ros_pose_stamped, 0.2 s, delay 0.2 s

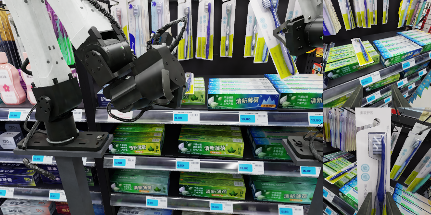R 143 -196 225, 92 38 -5, 38 -89 27, 20. L 90 41 114, 89 -41 -19, -41 -91 -1, 42. Camera -427 1 281, 91 14 -40, 13 -99 -5
right_pose: {position: {x: 0.1431, y: -0.1963, z: 0.2246}, orientation: {x: -0.685, y: -0.236, z: -0.688, w: 0.042}}
right_gripper: {position: 0.0202}
left_pose: {position: {x: 0.0896, y: 0.0414, z: 0.1136}, orientation: {x: 0.754, y: -0.166, z: 0.621, w: 0.132}}
left_gripper: {position: 0.0418}

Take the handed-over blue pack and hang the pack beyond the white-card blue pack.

right_pose: {position: {x: 0.1417, y: -0.1928, z: 0.2501}, orientation: {x: -0.686, y: -0.242, z: -0.680, w: 0.084}}
right_gripper: {position: 0.0078}
left_pose: {position: {x: 0.0896, y: 0.0413, z: 0.1135}, orientation: {x: 0.755, y: -0.166, z: 0.621, w: 0.132}}
left_gripper: {position: 0.0424}
